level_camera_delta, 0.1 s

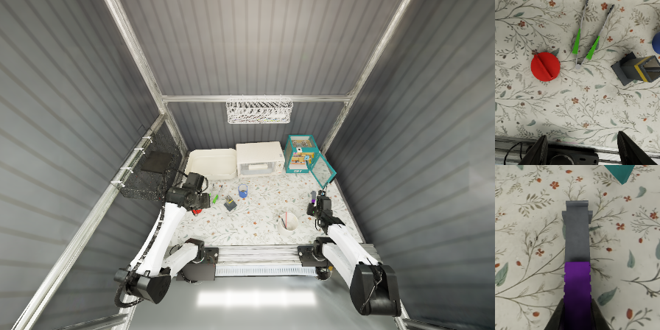R 389 828 355, 21 74 64, 95 -1 -30, 22. L -237 676 308, -5 94 33, 98 0 17, 60. Camera 882, -1 77 63, 100 1 0

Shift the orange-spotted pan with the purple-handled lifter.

R507513503502505499478 L500500500500500500499
